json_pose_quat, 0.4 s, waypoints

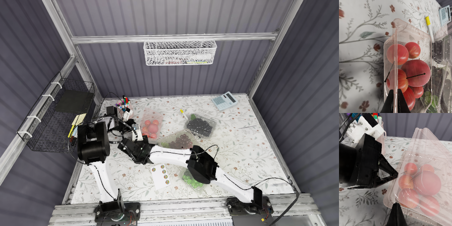R 359 223 95, 89 10 -44, 12 -99 2, 0. L 442 242 59, 33 -70 -63, -17 -70 69, 7. Camera -127 64 870, 64 -2 -77, -4 -100 -1
{"right": {"position": [0.359, 0.223, 0.095], "rotation": [0.023, -0.845, -0.057, -0.531], "gripper": 0.000}, "left": {"position": [0.442, 0.242, 0.059], "rotation": [0.384, 0.904, -0.012, 0.189], "gripper": 0.007}}

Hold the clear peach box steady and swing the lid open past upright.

{"right": {"position": [0.374, 0.214, 0.090], "rotation": [0.023, -0.845, -0.056, -0.531]}, "left": {"rotation": [0.384, 0.904, -0.016, 0.190], "gripper": 0.003}}
